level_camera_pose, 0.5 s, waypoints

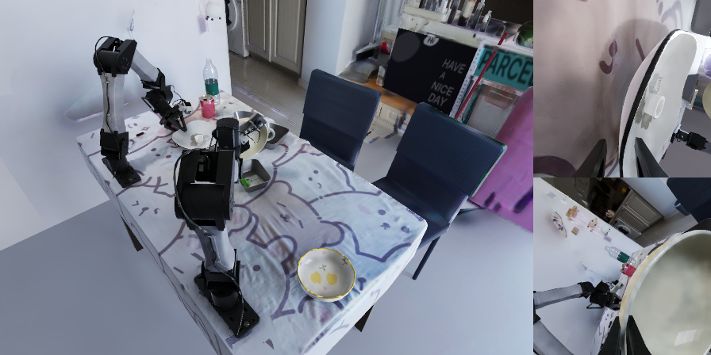R -103 559 855, -3 11 99, 57 82 -7, 6. L -345 761 1139, 64 64 -41, 55 -77 -34, 29. Camera 791, 0 67 74, 100 0 0
R474640464497511599557582493006 L414690535564564459555423466029

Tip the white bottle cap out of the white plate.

R474637464497508600557582495000
